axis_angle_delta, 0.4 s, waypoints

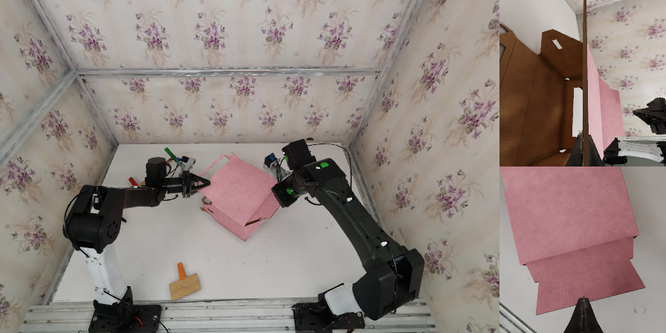R 297 -160 232, 36 29 -89, 63 -78 0, 0. L 411 88 137, 21 -96 -20, -17 -24 96, 3. Camera -141 -57 885, 65 -1 -76, -1 -100 1

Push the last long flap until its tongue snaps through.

right position: -0.5 -0.3 -0.3; rotation: -0.45 0.88 -0.16 1.1
left position: -0.4 0.2 -2.2; rotation: 0.44 0.85 0.30 4.7; gripper: 0.0
